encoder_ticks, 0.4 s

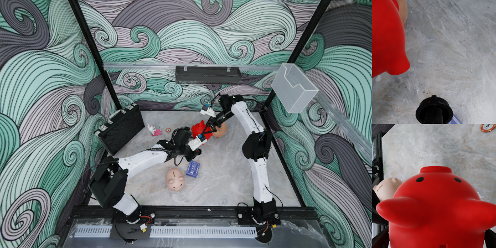R joints 16 137 140 -93 -49 -47, 404 -58 195, -19 73 -66, 82 -25 -51, 94. L joints -42 87 60 -19 12 12, 274 -7 155, 35 -62 -71, -87 -50 1, 1. Camera -149 66 868, 66 -1 -75, 0 -100 2
2227,3609,3644,985,1492,1517,94,1565,3039,2729,1829,2189,2182,1

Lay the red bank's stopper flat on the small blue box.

2311,3708,3777,998,1691,1349,54,1514,3219,2976,1435,2086,2184,0
